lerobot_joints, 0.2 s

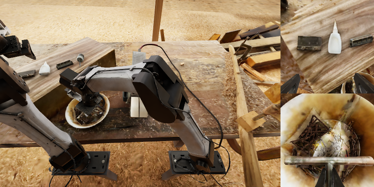R joints 65 128 105 -48 1 0, 218 232 65, 15 29 -95, 90 -44 1, 13. L joints 41 105 115 -76 8 15, 329 486 266, 39 17 -91, 40 -92 0, 94. Camera -85 1 561, 63 -1 -78, -1 -100 1
{"right_j1.pos": 65.2, "right_j2.pos": 128.1, "right_j3.pos": 105.1, "right_j4.pos": -48.2, "right_j5.pos": 0.8, "right_j6.pos": 0.4, "right_grip.pos": 13, "left_j1.pos": 41.3, "left_j2.pos": 104.9, "left_j3.pos": 115.2, "left_j4.pos": -76.4, "left_j5.pos": 7.5, "left_j6.pos": 15.4, "left_grip.pos": 100}

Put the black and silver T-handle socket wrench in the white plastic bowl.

{"right_j1.pos": 65.3, "right_j2.pos": 128.0, "right_j3.pos": 104.7, "right_j4.pos": -47.8, "right_j5.pos": 0.6, "right_j6.pos": -0.1, "right_grip.pos": 29, "left_j1.pos": 41.3, "left_j2.pos": 104.9, "left_j3.pos": 115.2, "left_j4.pos": -76.4, "left_j5.pos": 7.5, "left_j6.pos": 15.4, "left_grip.pos": 100}
